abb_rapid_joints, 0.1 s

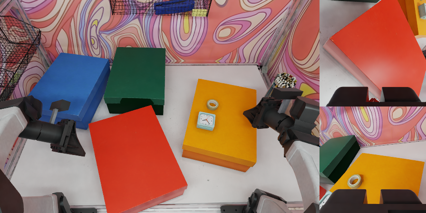R joints -22 57 34 -6 -39 -2, 304 -315 170, 87 32 -38, 23 -93 -28, 0. L joints 16 75 55 -74 44 36, 172 250 143, 14 -69 -71, -36 -70 61, 0. Camera -110 3 768, 60 -1 -80, -2 -100 1
T_ROB_R: MoveAbsJ [-21.8,57.1,34.3,-6.3,-38.6,-1.7], vmax, fine, tool0;
T_ROB_R: g_MoveTo 0.0;
T_ROB_L: MoveAbsJ [16.2,75.2,54.8,-74.1,44.4,36.1], vmax, fine, tool0;
T_ROB_L: g_MoveTo 0.0;

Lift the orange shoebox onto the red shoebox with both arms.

T_ROB_R: MoveAbsJ [-22.9,58.3,40.2,-9.3,-36.2,5.2], vmax, fine, tool0;
T_ROB_L: MoveAbsJ [13.6,79.7,63.6,-78.2,45.9,42.0], vmax, fine, tool0;
T_ROB_L: g_MoveTo 0.4;
